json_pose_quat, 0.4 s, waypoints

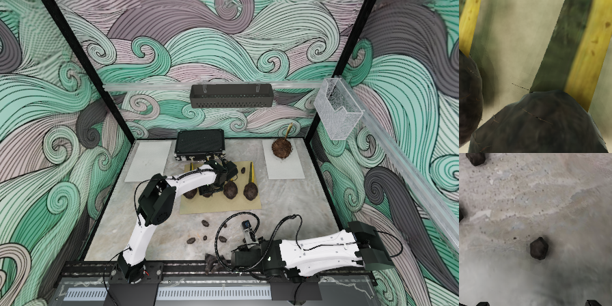R 80 -137 69, 49 18 -85, 34 -94 0, 56. L 349 49 60, 32 35 -88, 33 -91 -24, 66. Camera -128 -67 880, 65 0 -76, -1 -100 -1
{"right": {"position": [0.080, -0.137, 0.069], "rotation": [0.047, -0.948, -0.167, -0.267], "gripper": 0.056}, "left": {"position": [0.349, 0.049, 0.060], "rotation": [0.155, -0.959, -0.141, -0.190], "gripper": 0.066}}

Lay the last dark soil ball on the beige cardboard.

{"right": {"position": [0.091, -0.135, 0.056], "rotation": [0.048, -0.948, -0.167, -0.266]}, "left": {"position": [0.351, 0.047, 0.044], "rotation": [0.155, -0.960, -0.141, -0.187], "gripper": 0.062}}
